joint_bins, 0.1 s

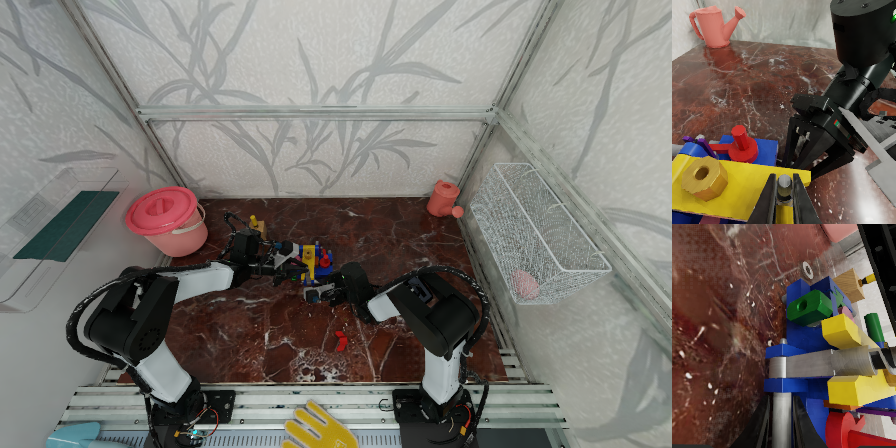R joints 36 110 38 42 -18 -65, 330 -3 31, 48 73 -48, 70 1 72, 17. L joints -19 104 51 12 58 34, 337 39 110, 11 -94 -33, -99 -13 3, 9. Camera -53 -57 797, 64 0 -77, 0 -100 0

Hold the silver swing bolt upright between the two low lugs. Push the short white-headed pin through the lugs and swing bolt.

127 128 128 128 127 128 65 128 128 128 128 128 128 0
